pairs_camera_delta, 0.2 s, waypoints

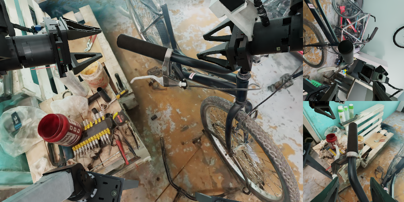R 117 -117 387, -78 -5 63, 34 -87 35, 51. L -121 -125 395, 85 -26 46, 15 -72 -68, 55. Camera 827, -8 -40 -91

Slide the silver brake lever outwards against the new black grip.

R: position x=-1 y=+2 z=-7 rotation rx=-0.9 ry=-1.1 rz=+0.2 grip=+1 | L: position x=-4 y=-1 z=+1 rotation rx=+0.0 ry=-1.0 rz=-0.1 grip=+1
